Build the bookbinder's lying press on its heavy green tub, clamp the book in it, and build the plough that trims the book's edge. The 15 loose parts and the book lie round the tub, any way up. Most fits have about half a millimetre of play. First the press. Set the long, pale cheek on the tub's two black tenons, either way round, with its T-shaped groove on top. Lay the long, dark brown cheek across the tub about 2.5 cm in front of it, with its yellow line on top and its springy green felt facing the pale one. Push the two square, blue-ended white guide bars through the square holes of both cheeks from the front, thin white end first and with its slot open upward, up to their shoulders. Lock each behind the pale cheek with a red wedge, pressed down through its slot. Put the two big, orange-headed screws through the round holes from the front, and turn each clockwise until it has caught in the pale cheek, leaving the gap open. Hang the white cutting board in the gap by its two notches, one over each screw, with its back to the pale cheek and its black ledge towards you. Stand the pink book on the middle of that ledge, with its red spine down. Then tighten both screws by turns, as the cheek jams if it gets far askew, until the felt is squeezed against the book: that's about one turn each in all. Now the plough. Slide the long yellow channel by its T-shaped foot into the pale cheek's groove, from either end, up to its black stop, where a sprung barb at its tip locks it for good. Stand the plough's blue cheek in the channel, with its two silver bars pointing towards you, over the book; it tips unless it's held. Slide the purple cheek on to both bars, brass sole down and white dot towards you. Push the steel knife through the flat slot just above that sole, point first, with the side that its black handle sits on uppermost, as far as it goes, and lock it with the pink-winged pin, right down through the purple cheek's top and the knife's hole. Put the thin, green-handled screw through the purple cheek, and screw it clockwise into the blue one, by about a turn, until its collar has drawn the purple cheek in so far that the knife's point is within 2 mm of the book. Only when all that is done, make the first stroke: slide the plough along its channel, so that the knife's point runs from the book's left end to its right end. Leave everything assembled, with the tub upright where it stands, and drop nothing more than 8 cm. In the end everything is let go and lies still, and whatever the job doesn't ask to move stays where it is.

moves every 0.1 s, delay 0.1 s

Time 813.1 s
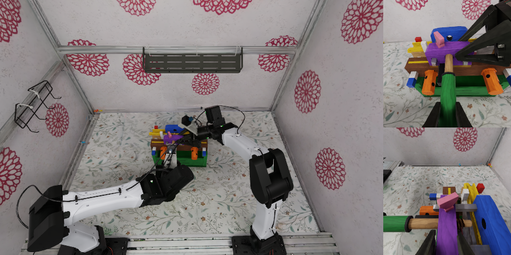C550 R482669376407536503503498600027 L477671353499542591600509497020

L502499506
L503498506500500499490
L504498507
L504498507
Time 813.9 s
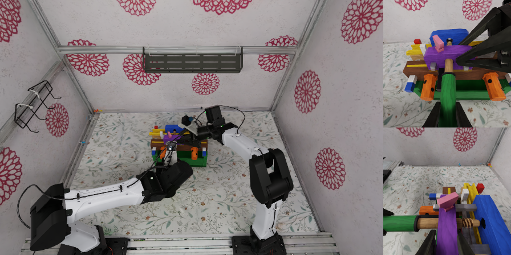C550 R482669376407536503503498600027 L477671356499542591600509497020

L504498507
L504497507
L502498506
L501498505
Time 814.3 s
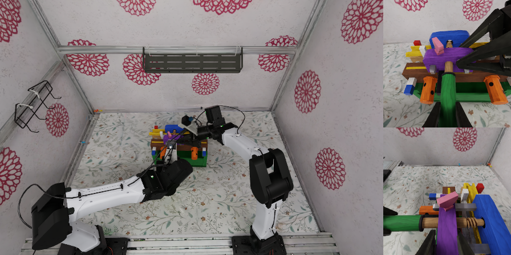C550 R482669376407536503503498600027 L477671358498543591600509497020

L502498504
L502499503
L502499502
L502499502
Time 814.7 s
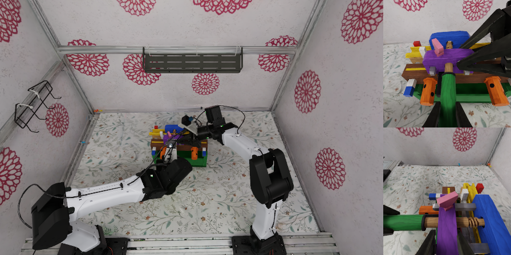C550 R482669376407536504503498600027 L477671358499543590600509497020

L502499502
L502499502
L502499501
L502499501
L502499500
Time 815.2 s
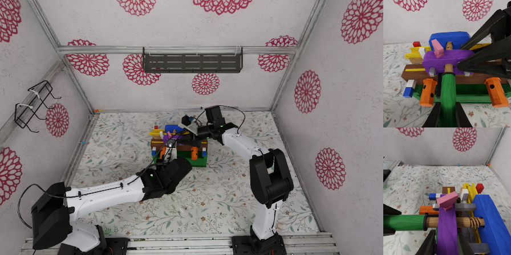C550 R482669376407536504503498600027 L477671359499543590600509497020

L502499500
L502499500
hold
L502499500
L502499500
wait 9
L501499501
L501499502
L501499504
L501499505
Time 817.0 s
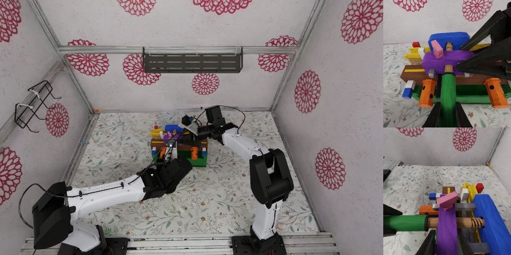C550 R482669376407536504503498600027 L477671359499543590600509497020

L501499505
L501499505
L500499506
L500499506
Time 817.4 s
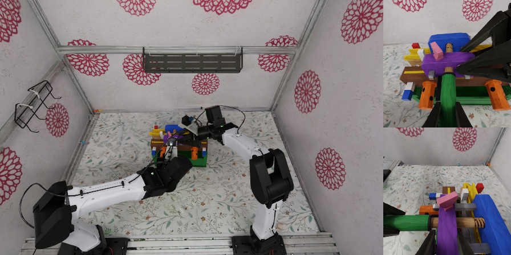C550 R482669376407537504503498600027 L477671360499543590599510497020

L500499506
L500499506
L500499506
L500499506
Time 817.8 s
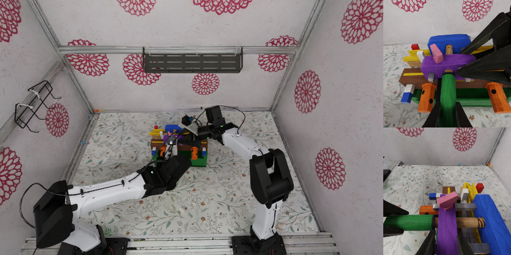C550 R482669376407537504503498600027 L477671362499543590599510497020

L500499505
L500499504
L500499503
L500499503
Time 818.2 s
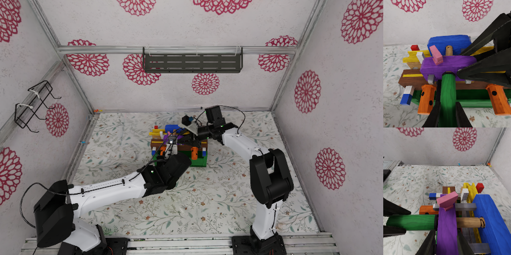C550 R482669376407537504503498600027 L477671362499543590599510496020

L500500503
L500499502
L500499502
L500500500500500500490
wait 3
R500500500500500500508 L500500500500500500514
R500500500500500500508 L500500500500500500514
R500500500500500500505 L500500500500500500512
L499505497
L497508495497501504500
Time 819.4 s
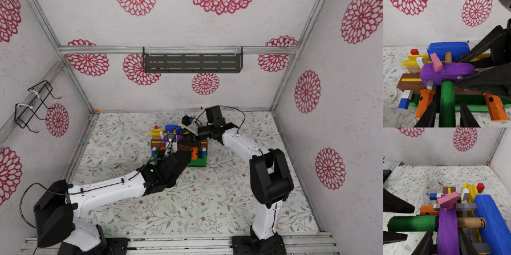C550 R482669375407536503503499600033 L478668364500541591600506497032

L497509495497501504500
R506487503501502500500 L495507493503499502500
R513473505502504499500 L494504492509498499500
R516463507503504499500 L492501492513497496500
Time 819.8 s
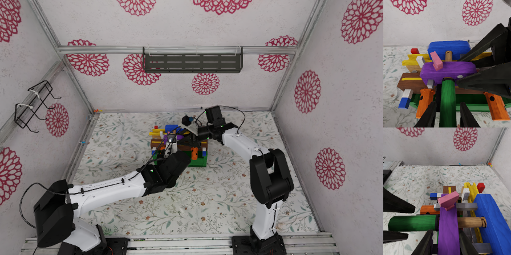C550 R482669375407537503503500600033 L478670363499541591600507497032

R508463513500507494500 L495496494518496491500
R500473518496510488500 L497491497522496486500
R496487516491514481517 L498487497524496482500
R496503515486516476517 L499485497525496480500
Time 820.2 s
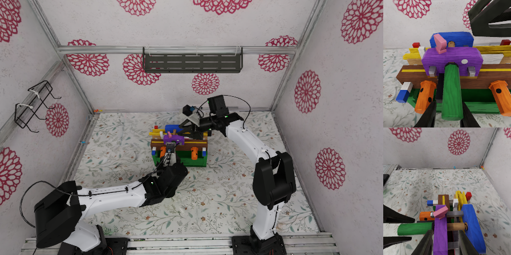C550 R483655378409540509508497600037 L476675361500529596600505499032

R499519509483518473509 L503481500525497478500
R504526507483519472500 L505481502525498476500
R510529503484519471500 L503480501518497463500
R513528501487518471500 L500479499512497450500
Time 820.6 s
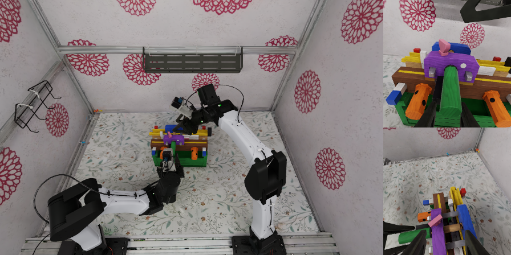C550 R480652380420558515520503598050 L478676361502509600599489499032

R515529500490517472500 L497480497507498440500
R517530499492516473500 L497488497503499440500
R515527501494513479500 L497495497501500453500
R512523503495509484500 L497499497500500461500
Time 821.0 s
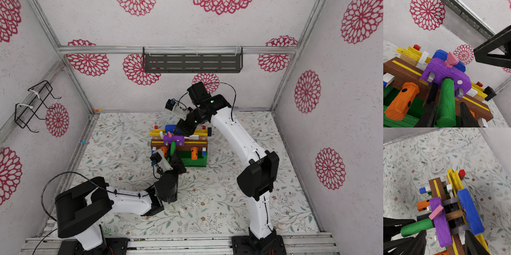C550 R482656378438576519533504594050 L478671362501500600582443499032

R509521504496506488500 L497499497500500465500
R505519504497504491500 L497500497500500466500
R501519502498502492500 L498500497500500467500
R500515503498502494500 L498500497500500474500
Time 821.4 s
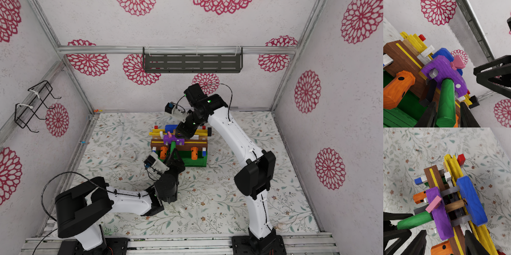C550 R484660377446582518537504593050 L478670362500500600559419500032

R500514504499502495500 L498501497500501465500
R501513506499502496500 L498501497499501455500
R501511507499502496500 L498502497499501462500
R501511507499502496500 L499502497499501475500
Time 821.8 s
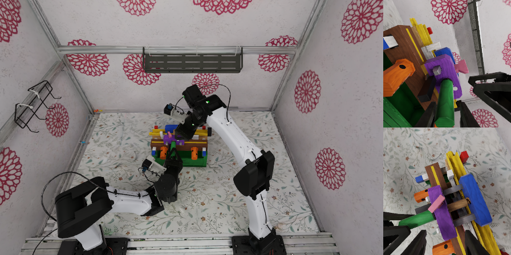C550 R484660376448583517537504593050 L477670362500500600530404499032

R501510507500502497500 L498502497500501487500
R501508506500502497500 L498502497500501493500
R501504504 L498502497500501496500
R500503503 L499503497
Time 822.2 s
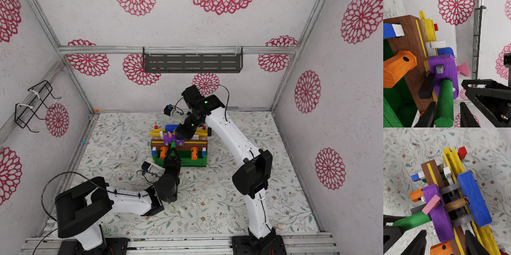C550 R484663377450585517538504592050 L477670362500499600515401499032

L499502497
L500500498
R499497500 L500499498
R499497500 L500498499
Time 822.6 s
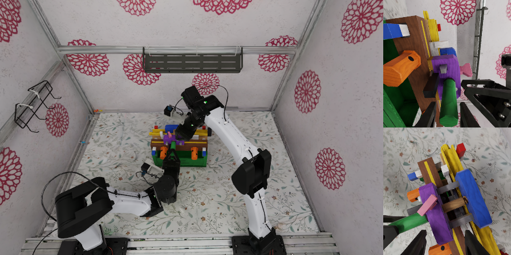C550 R484664378451586517539503592050 L477671361501500600514401500032

R499497500 L500498499
R499498500 L500498500
L500498500
L500498500
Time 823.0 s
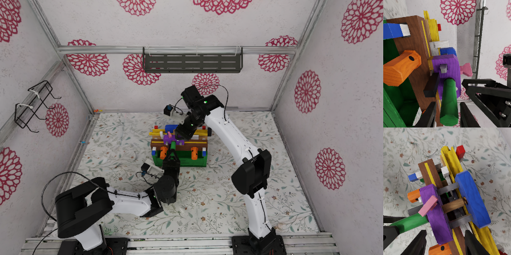C550 R484663378451585518539503592050 L477671361501500600513401500032

hold
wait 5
L500500500500500501495
L500500502500500501495
L500500502500500501492
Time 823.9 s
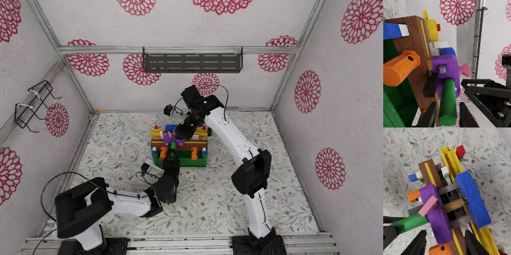C550 R484663378451585518539503592050 L477671361501500600513401499029

L500500501500499500492
L500500501500499500492
L500500501500500500492
L501500501500500500492
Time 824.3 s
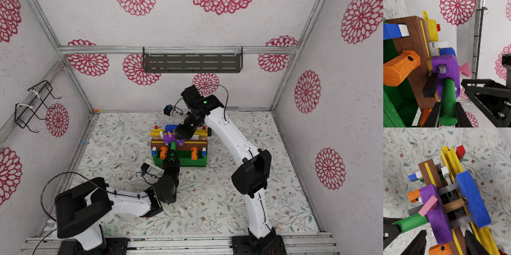C550 R484663378451585518539503592050 L477671361501500600513401499020

L501500501500500500495
L500500501500500500495
L500500506500499522506
L501499507501499545500
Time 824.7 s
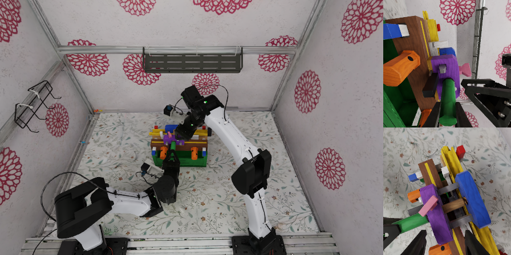C550 R484663378451585518539503592050 L477671361501500600515401499020

L501500508501499563500
L501500507501499572500
L502500507501499577500
L501501506501499580500
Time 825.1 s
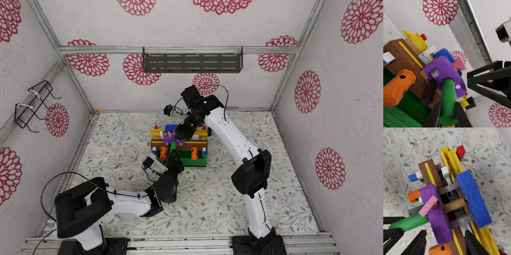C550 R484663378451585518539503592050 L477670361501499600564423499020

L501502506501499581500
L501502505501499581500
L501502505501499582500
L500502505501498582500
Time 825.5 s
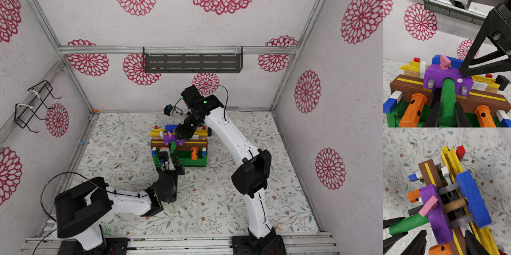C550 R484663378451585518539503592050 L478670362501499600599489499020

L500502507501498582500
L500502506501498582500
L499502506501498581500
L499502506502498581500
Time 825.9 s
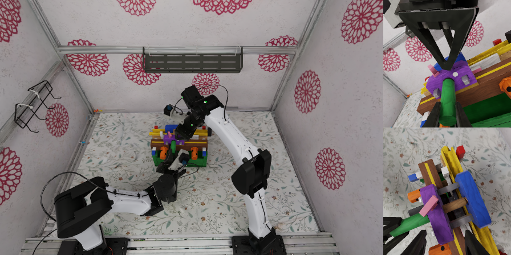C550 R484663378451585518539503592050 L478670362502499600571570499020

L499502505502498581500
L499502505502498581500
L499502505502498580500
L498502505502498580500
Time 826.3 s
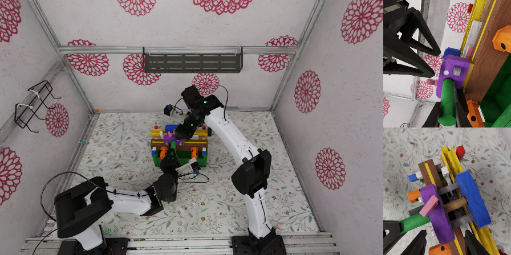C550 R484663378451585518539503592050 L478670362503500600510600500020

L498501505502498557500
L498501505501498534500
L498501504501498516500
L499500504501498507500
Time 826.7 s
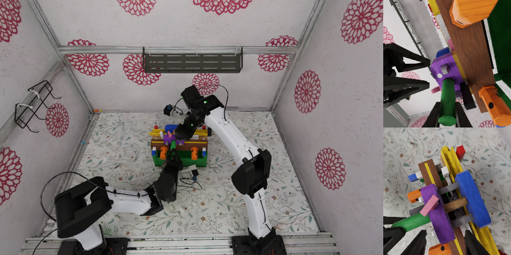C550 R484663378451585518539503592050 L478671362503500600456590501020

L500500500500500500500
L500500500500500500500
hold
hold
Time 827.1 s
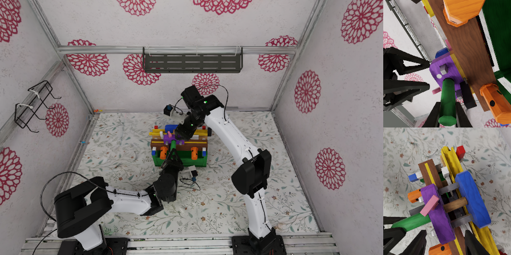C550 R484663378451585518539503592050 L478671362503500600451587501020

hold
hold
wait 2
L500500500500500498514
L500500500500500498513
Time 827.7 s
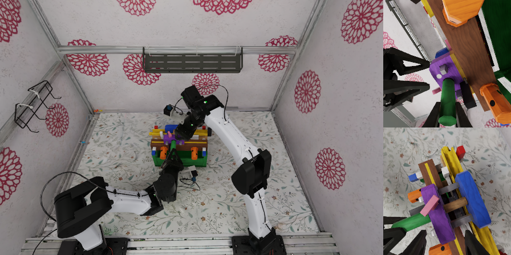C550 R484663378451585518539503592050 L478671362503500600451587501022

L500500500500500499508
hold
hold
hold
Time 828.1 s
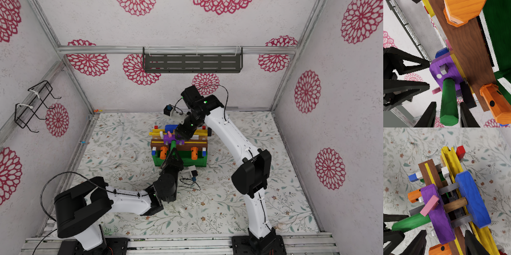C550 R484663378451585518539503592050 L478671362503500600452588501032

L500500498
L500500497
L500500497499500477500
L500500497499500455500
L499500498498500437500
L499500498498500428500
L499500498498500423500
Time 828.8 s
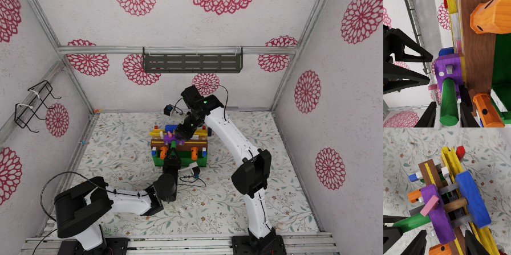C550 R484663378451585518539503592050 L478671362503500600490599500032

L499500498497500421500
L499500498497500419500
L499500498497500419500
L499500498498500419500
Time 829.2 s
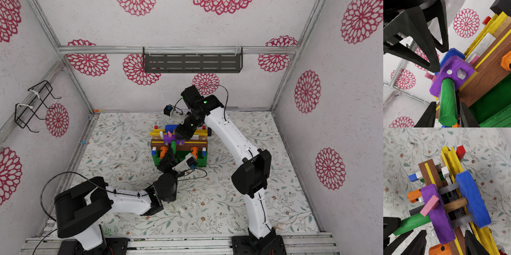C550 R484663378451585518539503592050 L478671362503500600561579499032

L499500498498500420500
L499500498498500419500
L499500498498501419500
L499500498498501419500
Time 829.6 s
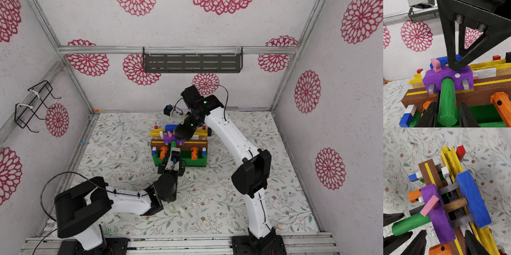C550 R484663378451585518539503592050 L478670362502500600599513498032

L499500498497501419500
L499501498497501420500
L499502498497501420500
L499502498498501443500
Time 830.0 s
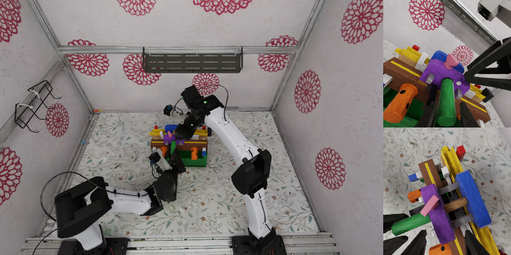C550 R484663378451585518539503592050 L478670362502499600578437498032

L499502498498500466500
L500501498499500484500
L500502497499500494500
L499502498
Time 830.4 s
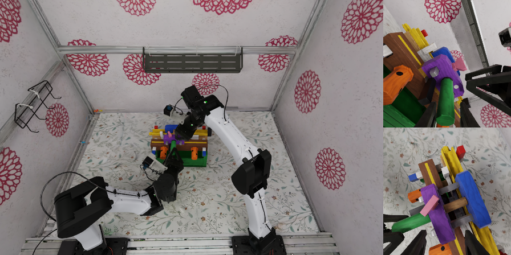C550 R484663378451585518539503592050 L478670362502499600547412499032

L499502498
L499502498
L499502498
L499502498
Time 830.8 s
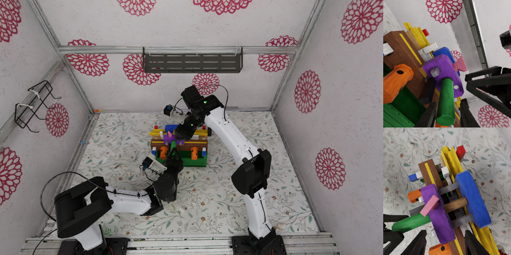C550 R484663378451585518539503592050 L478670362502500600546411499032

L500501498
hold
hold
hold
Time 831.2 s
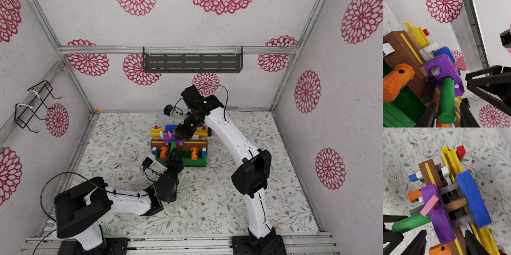C550 R484663378451585518539503592050 L478670362502500600547412499032

hold
hold
hold
hold
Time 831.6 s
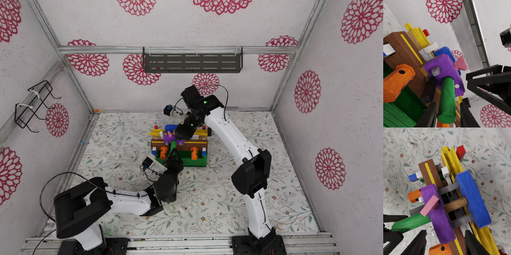C550 R484663378451585518539503592050 L477670362502500600548412499032

hold
L500500500500500500495
L500500502500500500495
L500500502500500499492
L500500502500500499492
